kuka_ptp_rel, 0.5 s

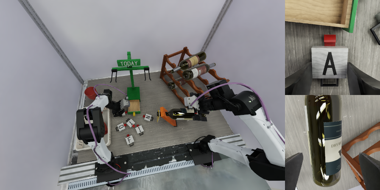R joints 20 61 80 -80 -19 -59, 186 -210 263, 32 47 -82, 95 -18 27, 87. L joints -3 113 74 -50 35 86, 349 219 20, -2 -57 -82, -100 0 3, 50. Camera -27 107 824, 53 -8 -84, -17 -99 -1

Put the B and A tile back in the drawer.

R: GRIP(88.0)
L: PTP_REL {A1 -5.33, A2 -5.40, A3 -5.06, A4 7.06, A5 -13.78, A6 -11.58}
L: GRIP(42.3)
